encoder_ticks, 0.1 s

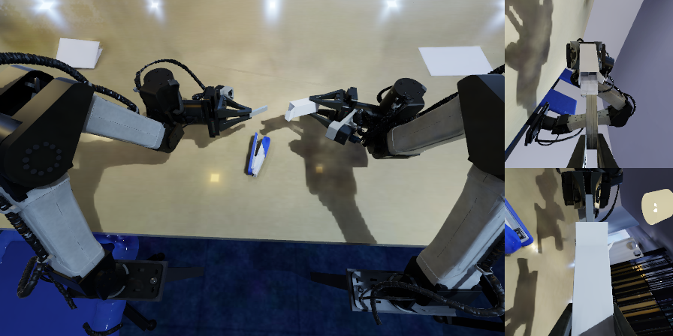R joints 3 124 50 73 -74 -72, 406 -131 128, 23 97 0, 32 -7 95, 31. L joints -18 120 53 64 72 -107, 361 30 150, 1 -100 -1, 34 -1 94, 10. Camera 38 -5 556, 41 4 -91, 4 -100 -2
2078,3458,2616,2882,1207,1231,31,1849,3416,2650,2779,2867,831,10

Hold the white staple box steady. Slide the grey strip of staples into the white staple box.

2079,3460,2623,2863,1199,1229,24,1849,3413,2650,2771,2871,839,3
